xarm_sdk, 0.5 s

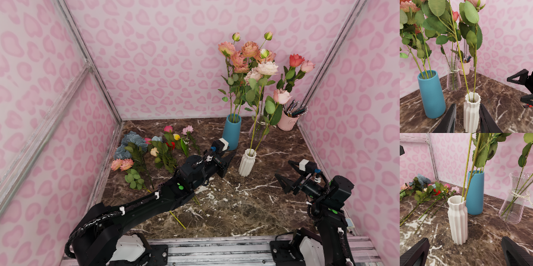R 251 -272 204, 78 61 -10, 62 -79 0, 89. L 282 -45 299, 63 -78 -3, -78 -63 1, 29. Camera -96 71 876, 63 -1 -77, -3 -100 -1
right.set_servo_cartesian([251.0, -272.4, 204.5, -178.2, -84.5, 36.3])
right.set_gripper_position(825)
left.set_servo_cartesian([282.5, -45.1, 299.3, 163.5, -88.1, -34.5])
left.set_gripper_position(273)

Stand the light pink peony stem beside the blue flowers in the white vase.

right.set_servo_cartesian([250.9, -272.2, 204.6, -177.8, -84.5, 36.0])
left.set_servo_cartesian([282.3, -42.2, 306.7, 194.4, -89.4, -64.6])
left.set_gripper_position(278)
